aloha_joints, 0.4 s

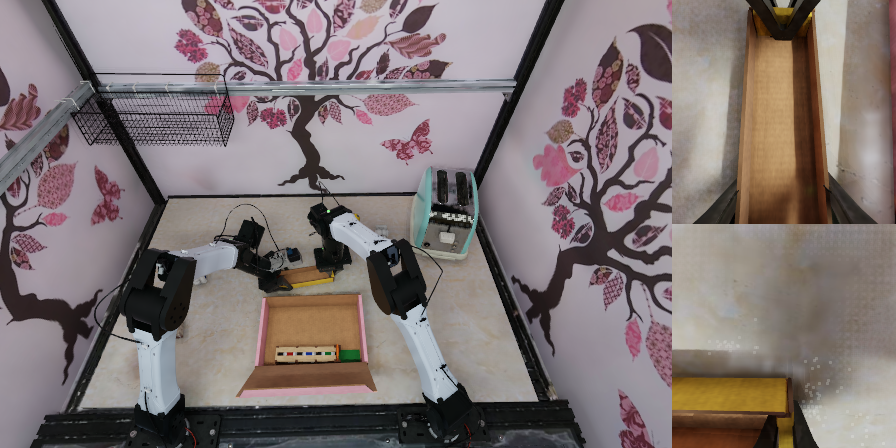R joints 31 140 119 -69 -3 20, 410 -59 15, -1 5 -100, 17 -98 -5, 8. L joints -18 120 76 -26 34 56, 388 73 15, 9 -62 -78, -99 -17 1, 53. Camera -143 -54 879, 65 -2 -76, -3 -100 0
[-0.313, 2.097, 1.327, -0.457, 0.601, 0.973, 0.57, 0.537, 2.446, 2.083, -1.196, -0.053, 0.350, 0.09]

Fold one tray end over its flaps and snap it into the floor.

[-0.315, 2.094, 1.319, -0.447, 0.598, 0.971, 0.73, 0.537, 2.446, 2.083, -1.196, -0.053, 0.350, 0.00]
